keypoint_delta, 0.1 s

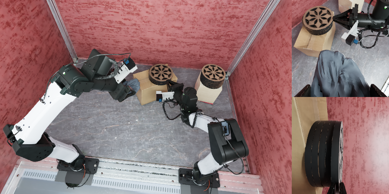R 143 695 575, -43 8 90, -3 -100 7, 7. L -58 534 412, 59 69 41, 57 0 -82, 74. Camera 904, 2 83 56, 100 -3 0

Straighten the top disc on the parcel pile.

R496502507501499499501508499 L500500500476500534523500466
